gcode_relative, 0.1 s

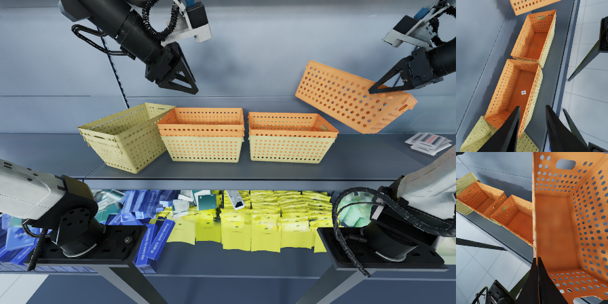R 245 -359 269, 62 46 -64, 52 -85 -11, 1. L 215 92 287, 43 -57 -69, -90 -27 -34, 37. Camera -156 2 351, 83 2 -56, 1 -100 -1

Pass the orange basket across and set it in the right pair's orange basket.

T1 G91 G1 X-1.4 Y13.7 Z-0.3 A-5.2 B-2.4 C6.4 S0.0
T2 G91 G1 X0.3 Y-19.4 Z2.8 A0.5 B-1.2 C-3.3 S41.1
